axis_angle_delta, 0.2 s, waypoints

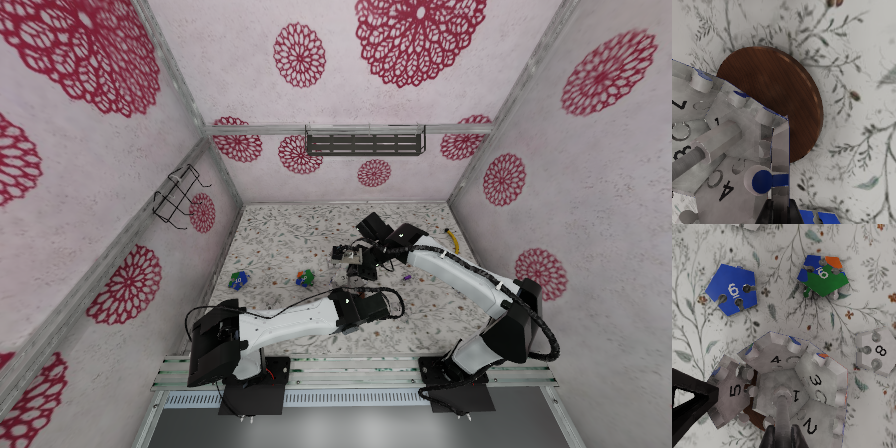R 241 13 196, 0 54 -84, 100 -2 -1, 10. L 165 24 107, 46 -3 -89, -89 7 -46, 8. Camera -56 59 799, 64 0 -77, 0 -100 0

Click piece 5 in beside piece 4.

right position: -0.6 -1.0 -1.7; rotation: -0.78 0.62 -0.12 4.1; gripper: 0.0
left position: 0.0 -0.4 0.1; rotation: -0.70 0.71 0.11 0.8; gripper: 0.0
